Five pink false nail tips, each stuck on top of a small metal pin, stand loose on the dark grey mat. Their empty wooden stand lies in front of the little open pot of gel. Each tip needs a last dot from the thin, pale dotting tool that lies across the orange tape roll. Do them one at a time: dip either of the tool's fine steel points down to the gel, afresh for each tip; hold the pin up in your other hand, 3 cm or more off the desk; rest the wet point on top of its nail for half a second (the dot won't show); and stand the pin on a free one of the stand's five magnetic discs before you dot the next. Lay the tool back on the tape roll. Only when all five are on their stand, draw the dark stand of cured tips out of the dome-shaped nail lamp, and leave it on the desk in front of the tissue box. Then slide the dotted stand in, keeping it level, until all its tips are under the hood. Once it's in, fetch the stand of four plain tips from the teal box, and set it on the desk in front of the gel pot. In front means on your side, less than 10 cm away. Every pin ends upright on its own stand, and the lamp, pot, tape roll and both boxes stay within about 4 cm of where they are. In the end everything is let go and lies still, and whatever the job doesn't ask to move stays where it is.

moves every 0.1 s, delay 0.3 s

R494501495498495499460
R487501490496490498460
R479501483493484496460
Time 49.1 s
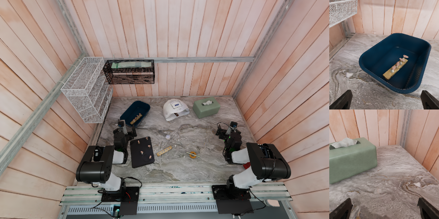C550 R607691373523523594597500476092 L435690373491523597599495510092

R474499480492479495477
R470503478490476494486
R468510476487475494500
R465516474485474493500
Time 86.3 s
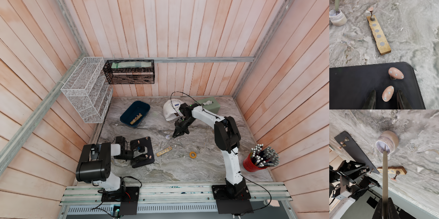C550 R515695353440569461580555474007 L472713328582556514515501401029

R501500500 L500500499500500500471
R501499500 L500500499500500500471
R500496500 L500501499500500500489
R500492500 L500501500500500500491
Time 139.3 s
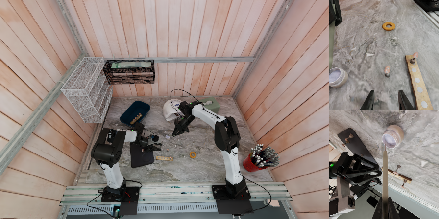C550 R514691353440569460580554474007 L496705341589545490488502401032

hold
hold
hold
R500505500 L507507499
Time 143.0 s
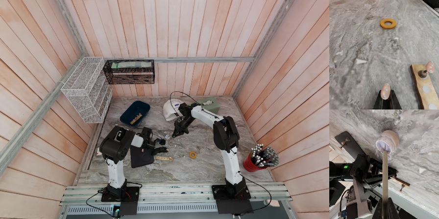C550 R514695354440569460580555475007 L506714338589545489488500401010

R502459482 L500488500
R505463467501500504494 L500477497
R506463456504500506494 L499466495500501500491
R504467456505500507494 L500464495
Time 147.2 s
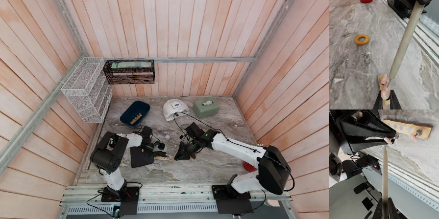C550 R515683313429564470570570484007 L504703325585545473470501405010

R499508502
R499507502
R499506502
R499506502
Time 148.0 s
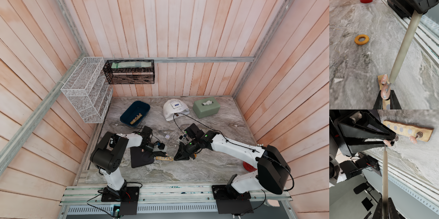C550 R515685313429564470570570484007 L504703325585545473470501405010

hold
hold
hold
L501498500
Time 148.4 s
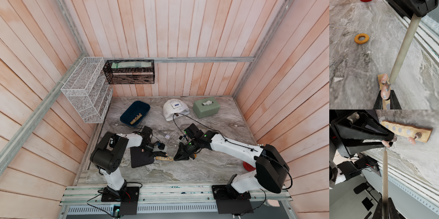C550 R514685313429564470570570484007 L504703326585546474470501405010

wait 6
R501499500
R502498500
R504492502 L501500500
R506486504499501499494 L501501500
R509484518498500498494 L500504500
R510484531498500498494 L500509499
R509488533498499498494 L499511500
R511491528497497498494 L499514499
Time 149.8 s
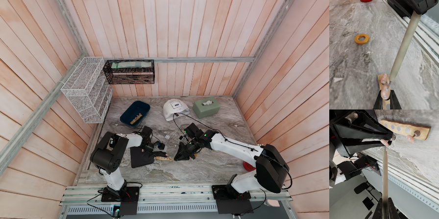C550 R515684314430565469571568481007 L504703325585545473470501405010

R511491522497495499494 L499516499
R510490521497495500494 L499517498
R509490517498496500494 L499515498
R508491511498496501494 L500515499
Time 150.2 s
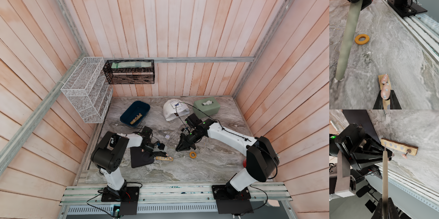C550 R518682327432567469574564478007 L504704326585545474470502405010

R506491508498497501494 L501514499
R504491507498497501494 L501514499
R503491506498497501494 L500513498
R503492506499498502494 L501512497
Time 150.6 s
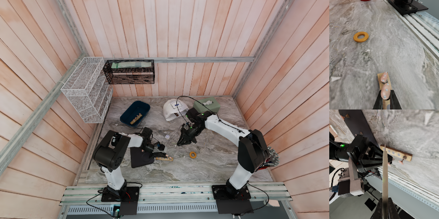C550 R520681334435568467575562478007 L504706326586545474470502405010

R503493503 L500511497497499502491
R502493501 L501513497497499502491
R500493499499498502494 L502515497497499502491
R499493500500498503494 L502515497497500502491
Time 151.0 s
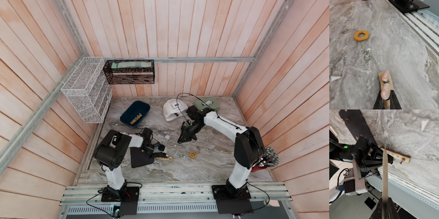C550 R521681337436568465576561478007 L505707326586545474470503405010

R499493500500499503494 L502514497
R499493499 L501511498
R499494499 L501509498
R499494499 L500508498
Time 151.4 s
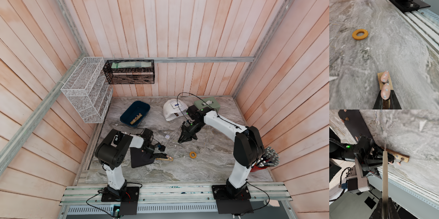C550 R522681337436568465577561478007 L505709326586544474470502405010

R499495500 L500508498
R499496500 L499508498
R500497500 L499508498
L499506498
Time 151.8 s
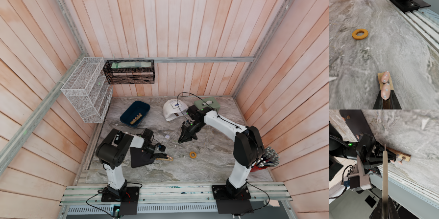C550 R521680337435567464576562478007 L506709326586544474470502405010

L499504499
hold
hold
hold
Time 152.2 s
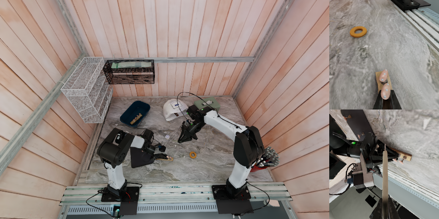C550 R521679337435566464575562478007 L506711325585544473470500405010

L500501501501499500520
L500501501501499500520
L500501501501500501516
hold
hold
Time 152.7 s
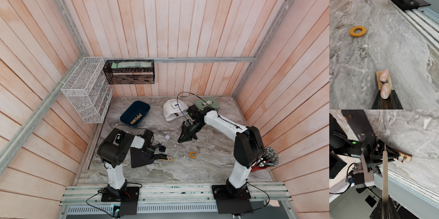C550 R521679337434566464575562478007 L506711325585544473470500405020

hold
L492494504
L484489506
R498504506499500499494 L476479508500499499500
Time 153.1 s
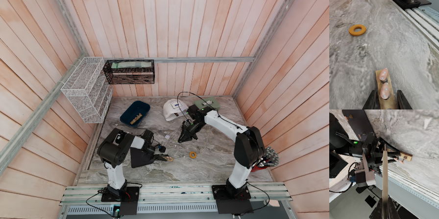C550 R521679337434566464575563479007 L505712325585545474470500404029

R495506511498500498494 L469471509
R494507513 L473469504
R490514522496500496494 L469471501501496498500
R488521527494500494494 L464475497500491498500
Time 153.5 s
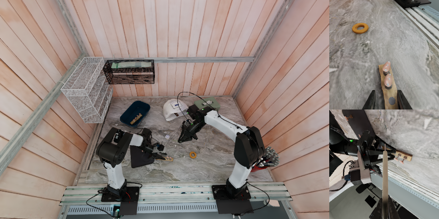C550 R521678338434566465575563479007 L500709328585546475472499404029

R489521526494500494494 L466481497499489498500
R489525527494500493494 L465488496498486498500
R490527528493499492494 L464494495498483498500
R492523522495499493494 L473496495498487498500
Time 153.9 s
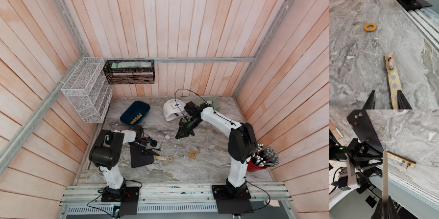C550 R517680344435566464575562478007 L491703331587546482478502402029

R498528512495499493494 L472495498500485498500
R504530500495500494494 L470496501501483498500
R503524500496500495494 L461499501501478498500
R503523500497500495494 L460499504502477498500
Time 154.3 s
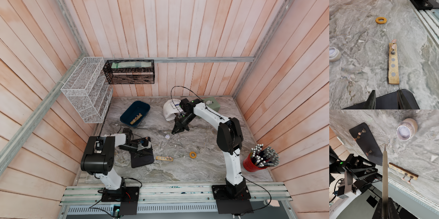C550 R513685354437567462577559476007 L480702331588546496496500400029

R502520501497500496494 L474499503502485499500
R502519500497500496494 L478500502502488499500
R503519500497500496494 L480500502502489499500
R503519500497500496494 L478501501502487499500
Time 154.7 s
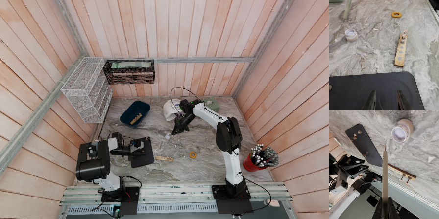C550 R513686353437568461578558476007 L467703332587547517519499402029

R502517500497500496494 L482501500502489499500
R502512500498500497494 L489499500503493499500
R501505500 L490499501503494499500
L491499500503495499500
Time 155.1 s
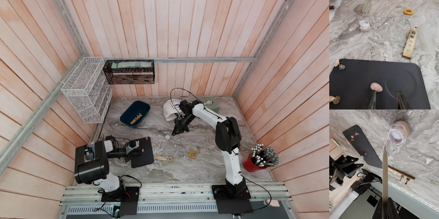C550 R513689353438568460579557475007 L462704333585547526530498404029

L491499500502494499500
L491499499502495499500
L491499499502494499500
L491499499502494499500
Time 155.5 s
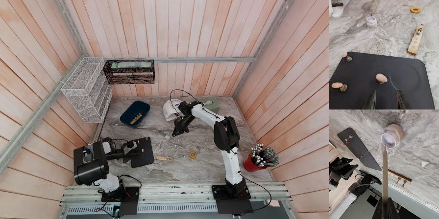C550 R514691353440569459580555474007 L459705334583547531536499407029

L494499499502496499500
L497498499502498499500
L499498499
L499498499
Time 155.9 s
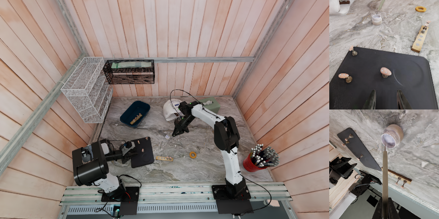C550 R514691353440569459580554474007 L456706334581547536541500409029

L499497499
L499497499
L500498499
L501498498
L502497499
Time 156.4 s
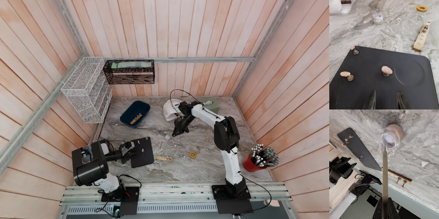C550 R514691353440569459580554474007 L455706334581547536541500409029

L501497500
L501497501
hold
hold
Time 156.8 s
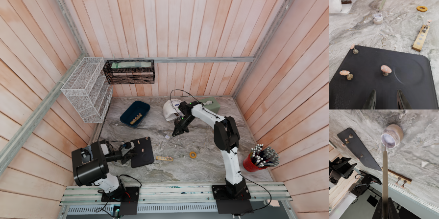C550 R514691353440569459580554474007 L455706333581546537541501409029

hold
hold
hold
R500503500 L506506502
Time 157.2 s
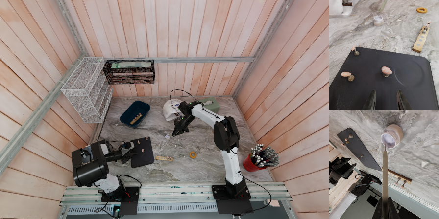C550 R514691353440569459580554474007 L455705334581545537541501409029

R500507501 L512512505
R500507501 L511511506
R499507502 L511510510
R499508502 L508509513
R499509502 L510510512
R499509502 L508510512
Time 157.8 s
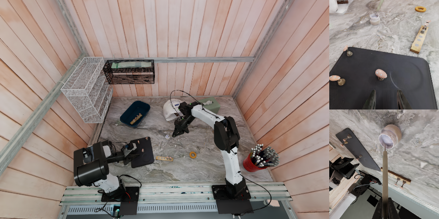C550 R514692353440569459580554474007 L459708334581545537541500409029

R499508502 L505509511
R500507502 L504508511
R500507501 L505507509
R500505502 L506507509
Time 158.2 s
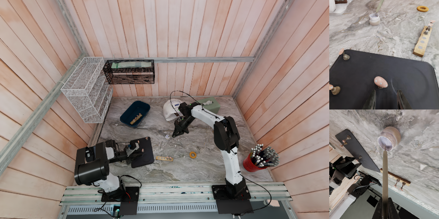C550 R514693353440569460580555474007 L462710335582544537541500409029

R500505501 L507508508
R500505501 L504508507
R500505501 L501507507
R500505501 L498506506500498502500
